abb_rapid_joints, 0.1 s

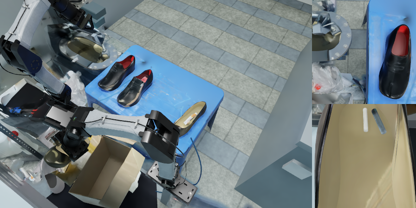R joints 109 96 81 -50 -15 115, -169 55 166, -37 31 -88, -10 -95 -29, 71. L joints 13 76 99 -84 7 10, 275 353 318, 49 -1 -87, 1 -100 2, 92. Camera -226 -368 943, 45 29 -84, 57 -82 2
T_ROB_R: MoveAbsJ [108.8,95.8,80.5,-49.6,-14.7,114.8], vmax, fine, tool0;
T_ROB_R: g_MoveTo 70.8;
T_ROB_L: MoveAbsJ [12.6,76.4,98.8,-83.8,6.9,10.5], vmax, fine, tool0;
T_ROB_L: g_MoveTo 92.2;

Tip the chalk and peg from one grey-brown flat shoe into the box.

T_ROB_R: MoveAbsJ [109.0,95.2,81.6,-49.4,-16.0,115.8], vmax, fine, tool0;
T_ROB_R: g_MoveTo 30.7;
